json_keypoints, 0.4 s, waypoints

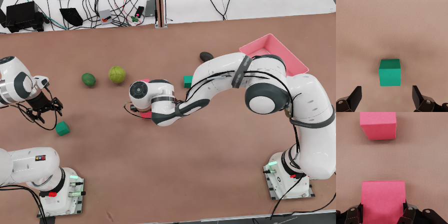R 332 117 53, 25 0 -97, 0 -100 0, 57. L 293 572 111, -24 -10 -97, 38 -93 0, 83. Camera -216 18 1115, 45 -1 -89, -7 -100 -2
{"right": {"points": [302.4, 116.8, 168.9, 332.3, 155.6, 52.8, 332.5, 78.9, 52.6]}, "left": {"points": [321.8, 583.4, 227.3, 312.9, 524.1, 111.2, 273.6, 619.7, 111.4]}}

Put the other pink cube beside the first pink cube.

{"right": {"points": [298.0, 120.1, 158.9, 329.0, 138.6, 43.0, 329.6, 103.0, 43.0]}, "left": {"points": [321.8, 583.4, 227.3, 312.9, 524.0, 111.2, 273.6, 619.8, 111.4]}}
